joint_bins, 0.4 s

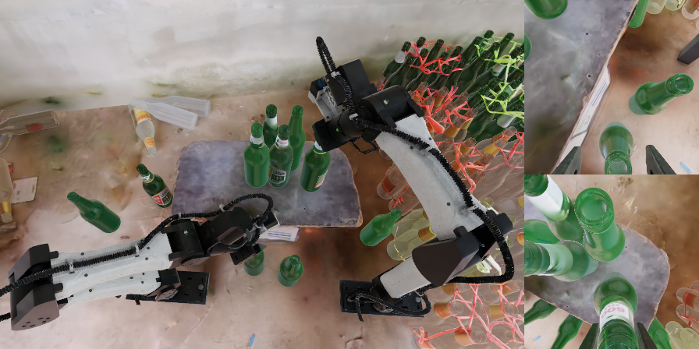R joints 30 93 102 -73 0 -1, 325 -97 257, 38 22 -90, 51 -86 1, 28. L joints -63 53 27 -25 -1 0, 119 49 83, 30 -56 -77, -89 -46 -1, 52. Camera -99 26 871, 45 2 -89, 6 -100 0

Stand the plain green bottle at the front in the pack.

128 129 128 128 128 128 0 127 127 127 129 126 127 142
